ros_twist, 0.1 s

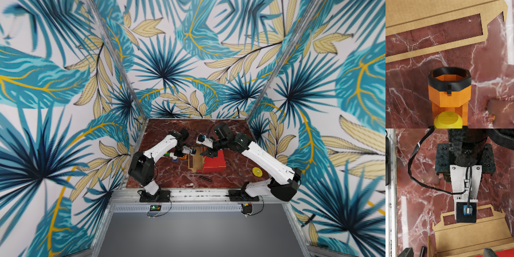R 202 -8 299, 12 69 -71, 98 -17 0, 56. L 254 128 123, -1 -12 -99, -98 19 -1, 20. Camera -105 62 890, 63 -2 -78, -1 -100 2

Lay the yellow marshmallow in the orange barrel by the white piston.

right_twist: {linear: {x: 0.000, y: 0.000, z: 0.000}, angular: {x: 0.00, y: 0.00, z: 0.00}}
right_gripper: {position: 0.056}
left_twist: {linear: {x: -0.001, y: -0.002, z: -0.026}, angular: {x: 0.00, y: 0.00, z: 0.00}}
left_gripper: {position: 0.014}
